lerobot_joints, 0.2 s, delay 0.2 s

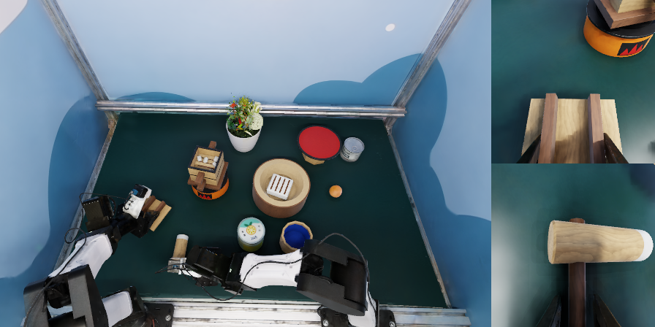R joints 75 115 64 0 10 -22, 151 154 20, 33 54 -77, 93 -5 35, 30. L joints 22 72 24 -4 36 37, 294 318 64, 68 -34 -65, -46 -89 -1, 50. Camera -80 7 901, 56 1 -83, 3 -100 1
{"right_j1.pos": 75.4, "right_j2.pos": 114.7, "right_j3.pos": 63.6, "right_j4.pos": -0.5, "right_j5.pos": 10.0, "right_j6.pos": -22.2, "right_grip.pos": 32, "left_j1.pos": 21.9, "left_j2.pos": 71.8, "left_j3.pos": 24.2, "left_j4.pos": -3.8, "left_j5.pos": 35.6, "left_j6.pos": 36.7, "left_grip.pos": 53}

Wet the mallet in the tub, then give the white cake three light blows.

{"right_j1.pos": 75.4, "right_j2.pos": 114.8, "right_j3.pos": 63.5, "right_j4.pos": -0.4, "right_j5.pos": 10.0, "right_j6.pos": -22.2, "right_grip.pos": 0, "left_j1.pos": 20.3, "left_j2.pos": 69.3, "left_j3.pos": 25.3, "left_j4.pos": -6.5, "left_j5.pos": 33.9, "left_j6.pos": 34.3, "left_grip.pos": 8}
